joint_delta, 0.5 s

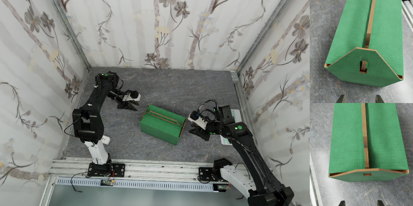R joints 17 55 52 -56 -35 -38, 186 -145 196, 22 67 -71, 92 -39 -8, 32. L joints -5 106 94 -86 51 102, 305 154 191, -17 -76 -63, -98 22 0, 32. Camera -122 33 974, 50 2 -86, 4 -100 0

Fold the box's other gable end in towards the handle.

R475461450562457475501 L500500500500500500501
